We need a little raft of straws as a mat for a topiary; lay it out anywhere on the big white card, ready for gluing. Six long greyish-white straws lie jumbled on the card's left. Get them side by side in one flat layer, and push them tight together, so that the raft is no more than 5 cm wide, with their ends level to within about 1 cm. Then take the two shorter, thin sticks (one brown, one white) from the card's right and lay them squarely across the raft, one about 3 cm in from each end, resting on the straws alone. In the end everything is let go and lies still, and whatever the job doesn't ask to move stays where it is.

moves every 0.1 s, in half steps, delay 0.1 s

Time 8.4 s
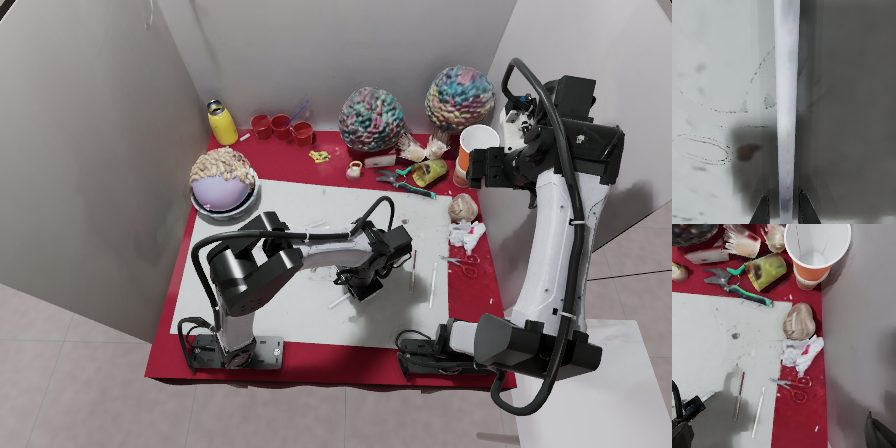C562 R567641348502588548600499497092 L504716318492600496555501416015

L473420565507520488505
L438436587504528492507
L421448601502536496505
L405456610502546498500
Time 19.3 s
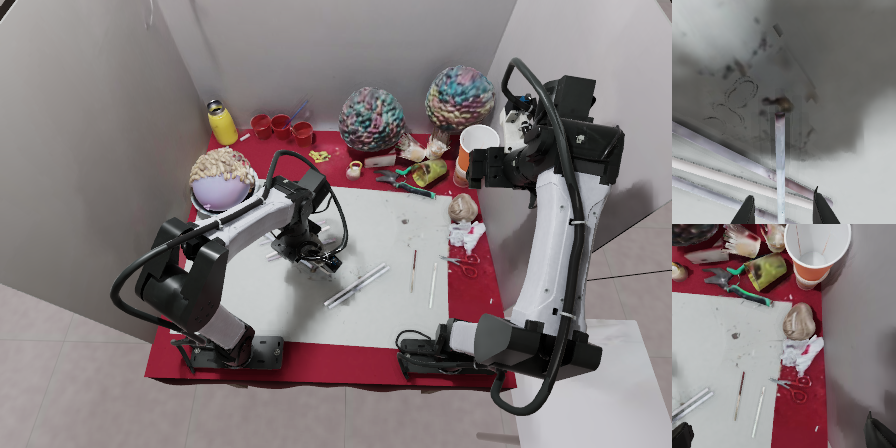C562 R567641348502588548600499497092 L473705337499600499439498420030

hold
L500524500
L500548500
L496572494
L491584488494500504500
L489564483492500506500
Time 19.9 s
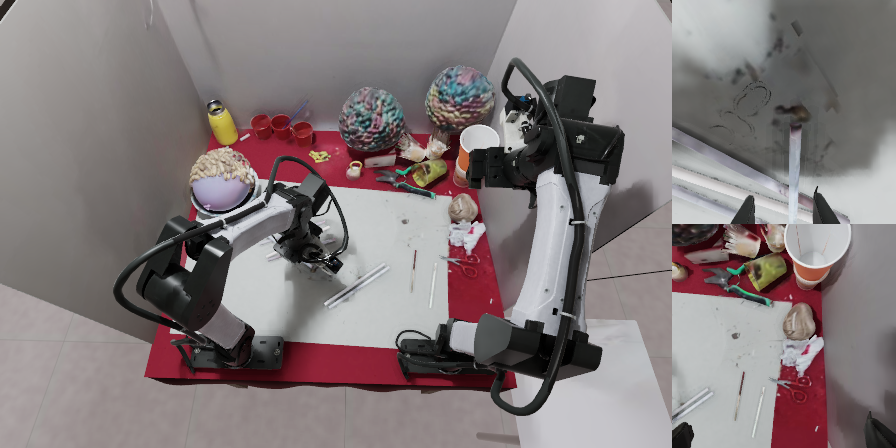C562 R567641348502588548600499497092 L474713339502600503439504420030

L489538483490500506500
L492520490494500504500
L494518492494500502500
L496518492494500502500
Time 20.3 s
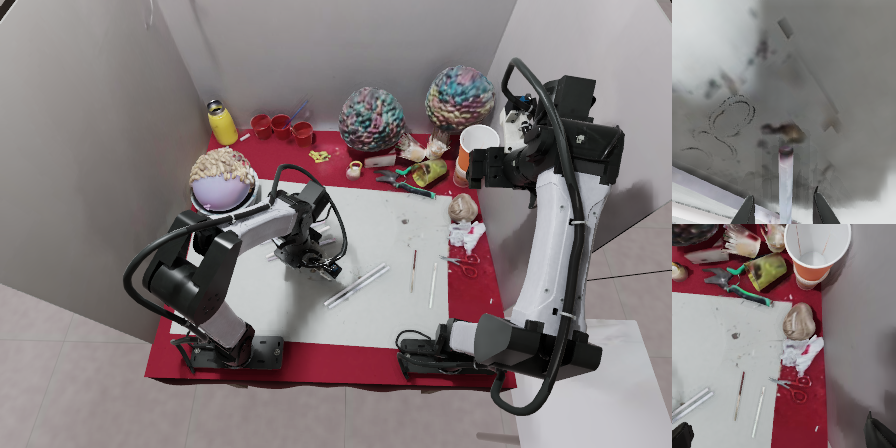C562 R567641348502588548600499497092 L474715338501600502440502420031

L494518490494500504500
L496514490494502502476
L498508494496502502476
L500504498498500500490
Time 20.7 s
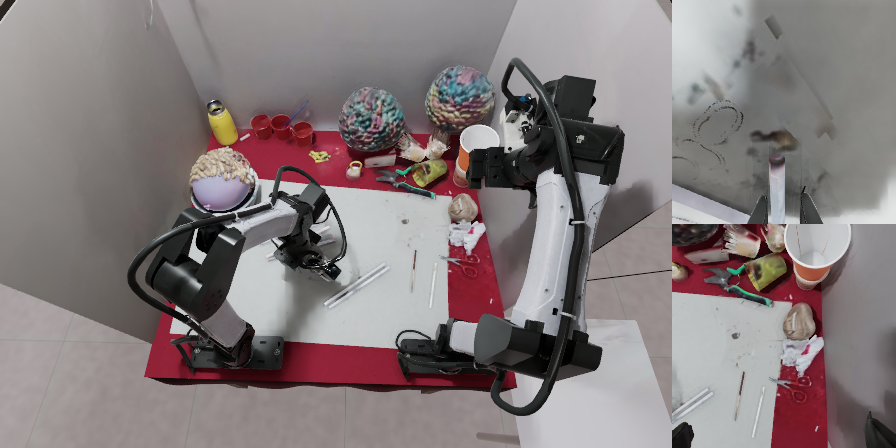C562 R567641348502588548600499497092 L473717337499600500440499420012

hold
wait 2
L500488498
L500472500
L520454501502486500500
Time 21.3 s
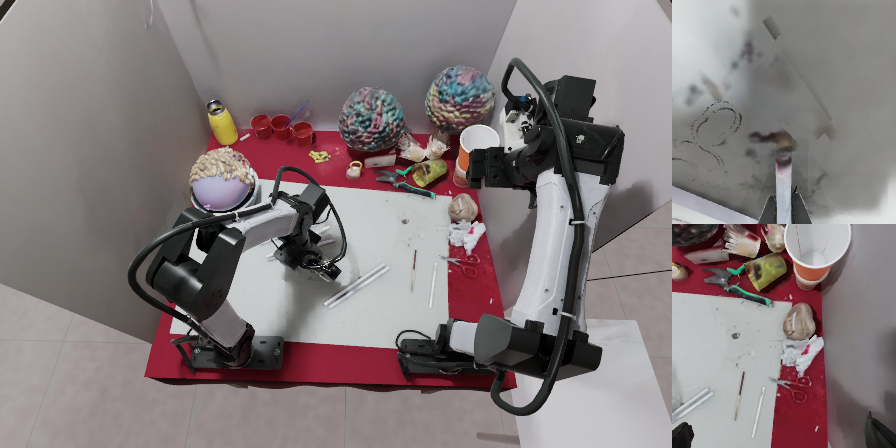C562 R567641348502588548600499497092 L472717336498600497439497420007

L542438508506472498500
L579438520512444495500
L603450515512424495500
L620468507510402496500
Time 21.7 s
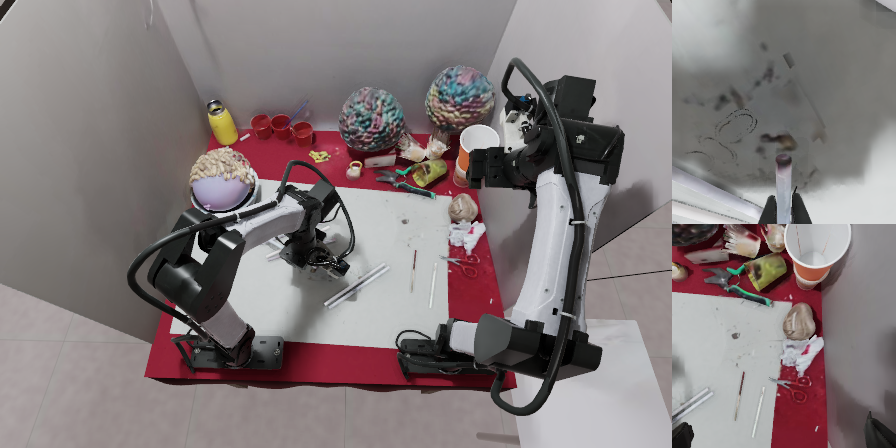C562 R567641348502588548600499497092 L478712336498600497451496413007

L624480500506388498500
L626484498506378498500
L628486500506374498500
L616488499506384498500
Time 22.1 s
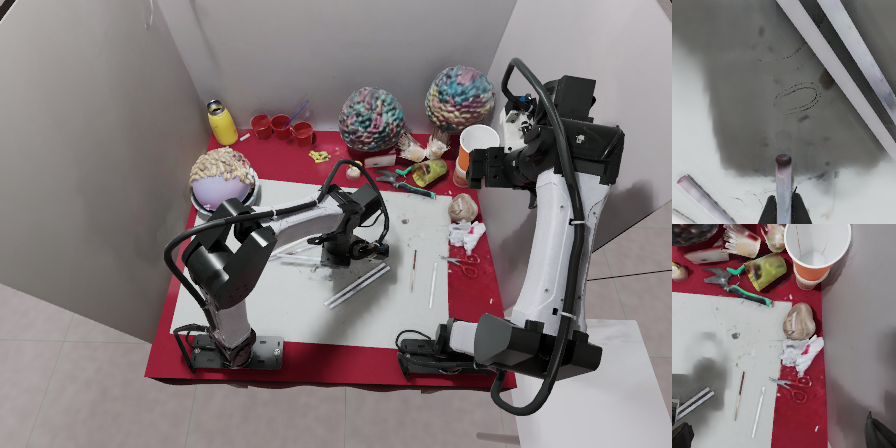C562 R567641348502588548600499497092 L500711335498600497503497400007

L602490499506394498500
L578492499506414496500
L566492503508432496500
L544488504506456496500
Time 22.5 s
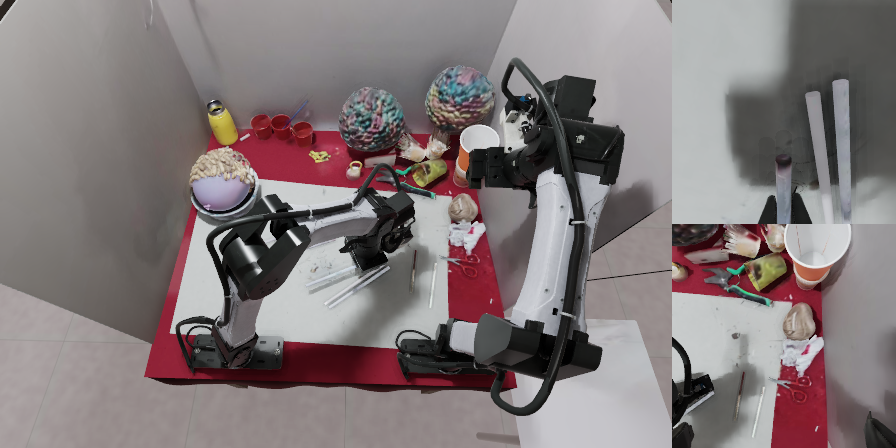C562 R567641348502588548600499497092 L511714333497600497542498409007

L530484505506474496500
L522480507506486496500
L520480507506492496500
L520480507506496496500
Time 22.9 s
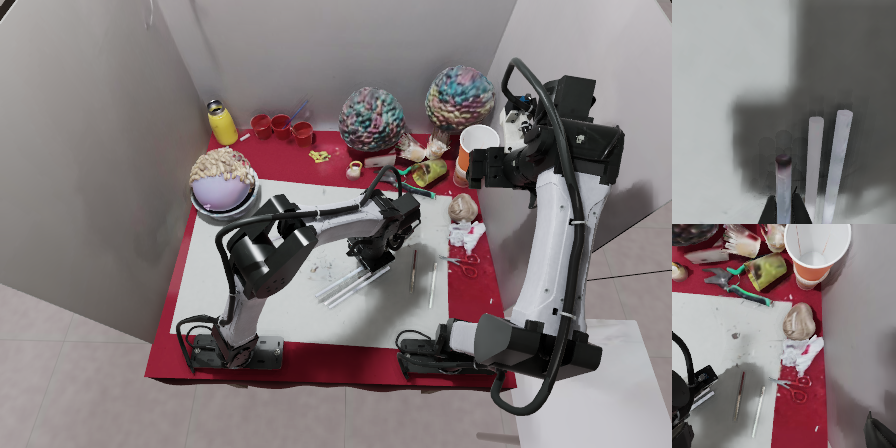C562 R567641348502588548600499497092 L513714333497600497554499416007

L520480507506496496500
L516484507506498496500
L508490504
L500494504
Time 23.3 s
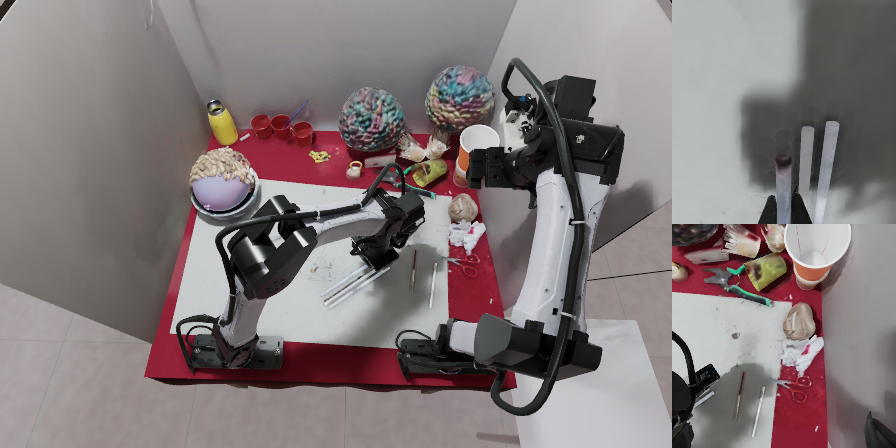C562 R567641348502588548600499497092 L515713334500600498556499417007

L500494504
L500496502
L500494502
L500496502
L500496502
L500496502
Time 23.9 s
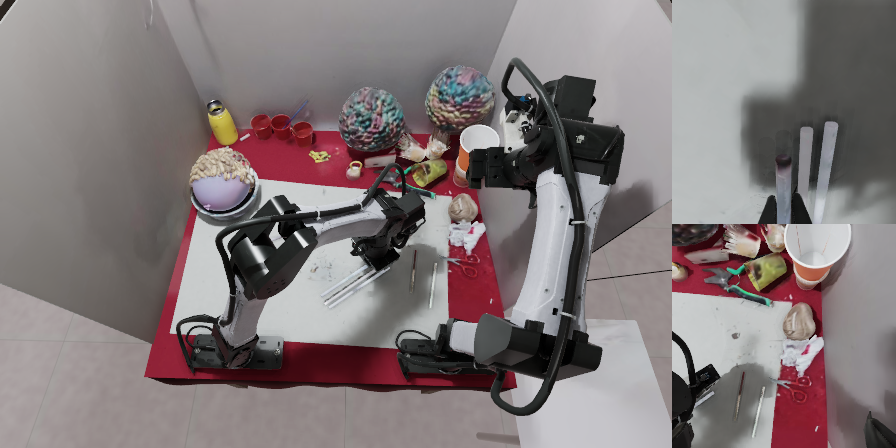C562 R567641348502588548600499497092 L516713334499600499556499417007

L500496502
L500496500
L500496500
L500496500
L500496500
L500496500
L500496500
L500496500
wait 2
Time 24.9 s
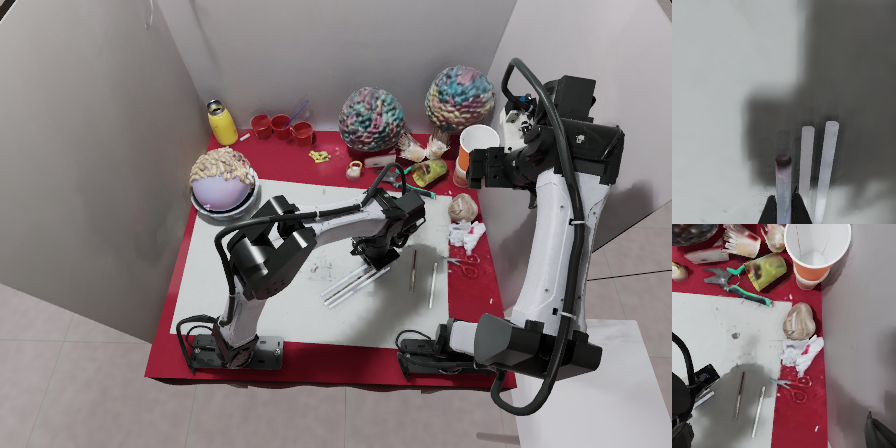C562 R567641348502588548600499497092 L516712334500600499556500417007

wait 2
L500514500
L498528500
L496540498
L488554493498502506500
L482550489496502508500
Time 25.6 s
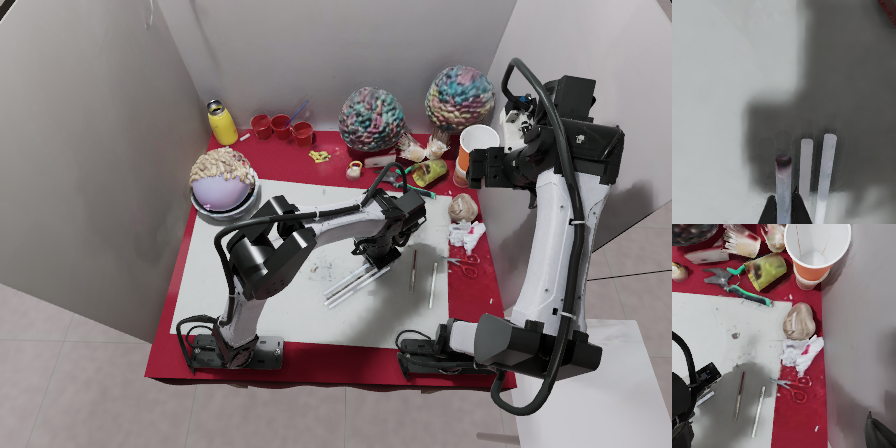C562 R567641348502588548600499497092 L517713335503600501556500417007

L481542487494500510500
L483538487494502510500
L483536487494502510500
L483536487494502510500
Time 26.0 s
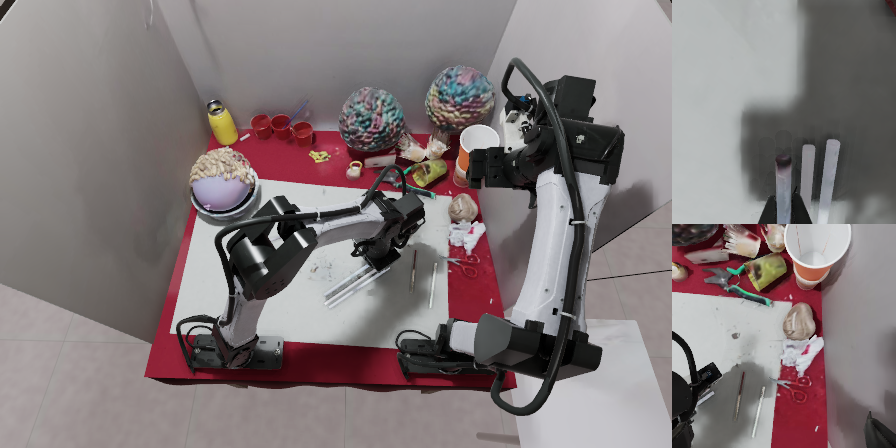C562 R567641348502588548600499497092 L517714335503600502556500417007

L483536487494500510500
L486530491494500510508
L490520494496500506508
L496492498498500502505
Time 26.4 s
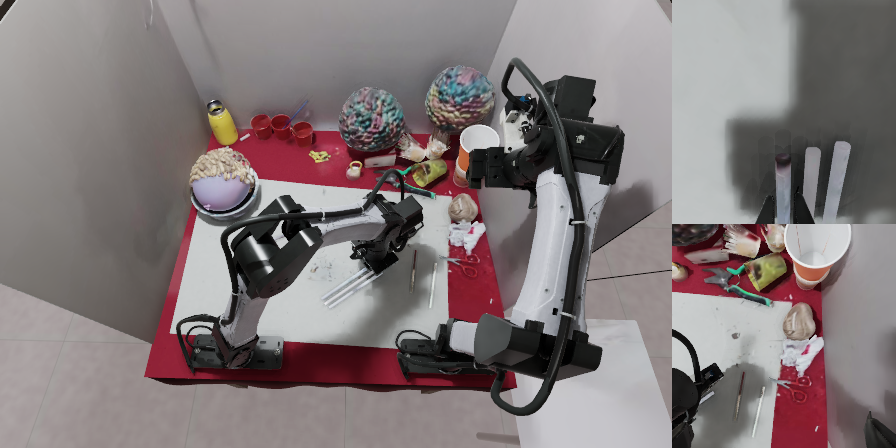C562 R567641348502588548600499497092 L515718334500600499556500417012

L498470498
L494446506500502500500
L495422514504502494500
L476416541509506488506
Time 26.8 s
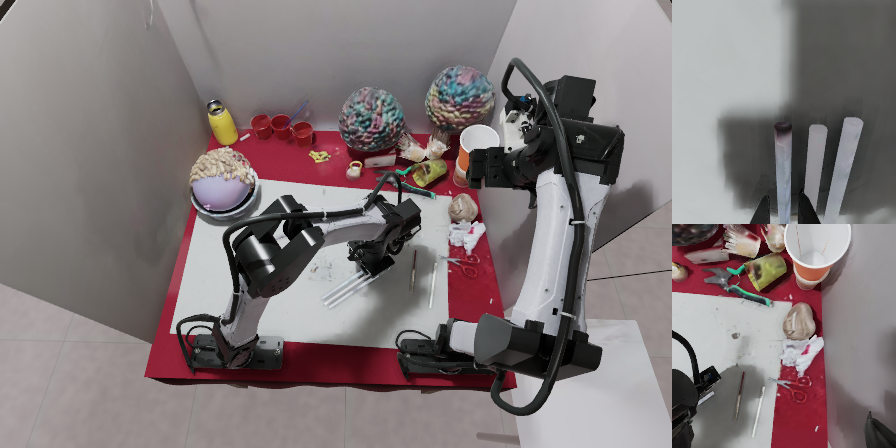C562 R567641348502588548600499497092 L512717332493600495555500416014

L451418560511510484506
L411432576509514486507
L377454573504520494505
L355472572502526498500
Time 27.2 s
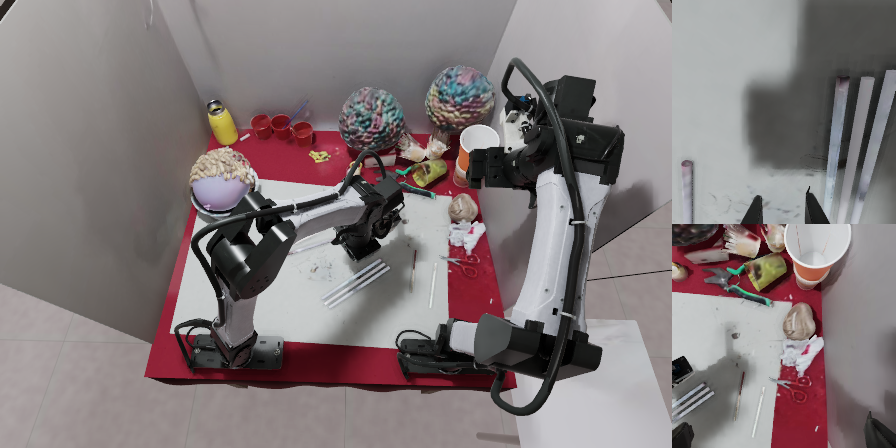C562 R567641348502588548600499497092 L502708340498600498552499415023

L349478573504530496500
L363482568504532496500
L381484559504532496500
L416490546506528496500
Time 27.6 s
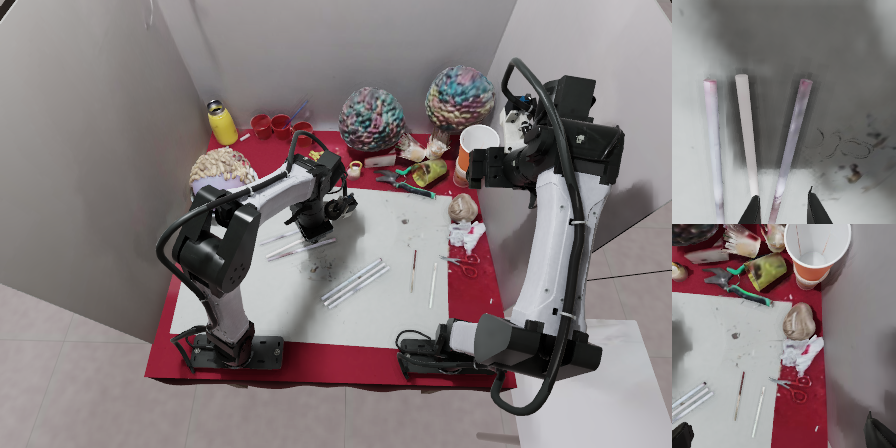C562 R567641348502588548600499497092 L477708351497600496546498411024

L434492535506524494500
L463490522506518496500
L481486513506510496500
L496484508506506496500
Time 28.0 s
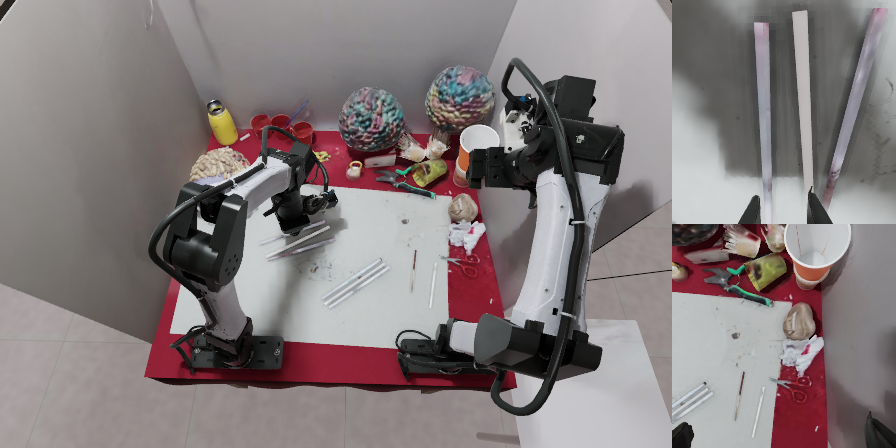C562 R567641348502588548600499497092 L467709356497600497535498406024

L496484506504502496500
L496484506504500496500
L496484506506498496500
L498484506506498496500
